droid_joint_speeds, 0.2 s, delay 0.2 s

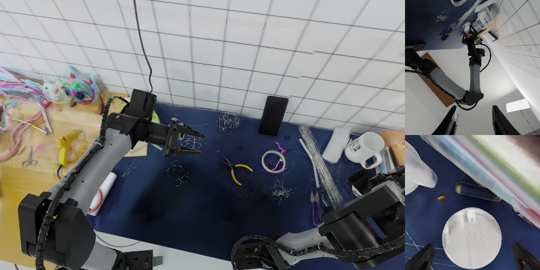R joints -67 103 60 -18 -3 -4, 167 -608 43, 22 -42 -88, -88 -47 0, 92. L joints -20 98 79 -45 75 -80, 287 -43 256, -22 -95 -23, 75 -31 58, 42. Camera 24 -33 819, 46 -4 -89, -8 -100 0

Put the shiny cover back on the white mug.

[-0.01, 0.05, 0.02, 0.03, -0.01, -0.01, 0.01, 0.00, 0.00, 0.00, 0.00, 0.00, 0.00, 0.55]
